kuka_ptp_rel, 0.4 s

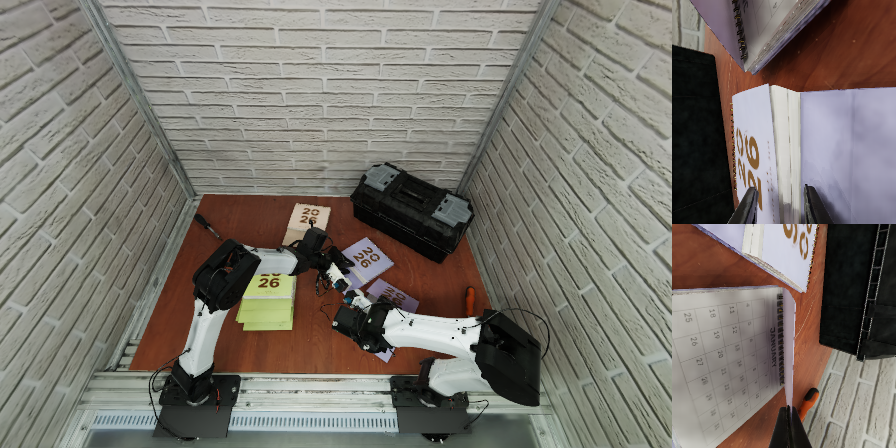R joints 63 75 37 -54 54 7, 203 -209 103, 71 -38 -59, 48 -35 81, 2. L joints -38 127 76 7 33 103, 366 -99 34, 14 -81 -57, -36 50 -79, 30. Camera -130 -50 876, 63 0 -77, 0 -100 1

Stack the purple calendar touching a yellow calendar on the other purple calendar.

R: PTP_REL {A1 0.00, A2 0.00, A3 0.00, A4 0.05, A5 -0.17, A6 0.02}
R: GRIP(0.0)
L: PTP_REL {A1 -0.34, A2 1.60, A3 2.84, A4 -1.07, A5 -0.28, A6 -0.31}
L: GRIP(30.2)
